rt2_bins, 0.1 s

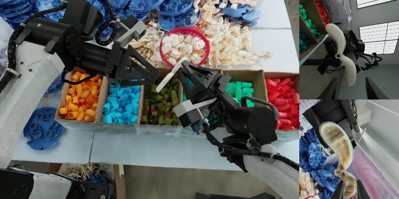R 305 -36 355, 56 77 31, 14 -46 88, 21. L 267 33 381, -16 -97 -20, -19 -17 97, 45. Camera 60 1 777, 36 7 -93, 9 -99 -4

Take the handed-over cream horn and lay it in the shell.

0 128 128 128 128 128 128 208 128 125 128 128 127 128 131
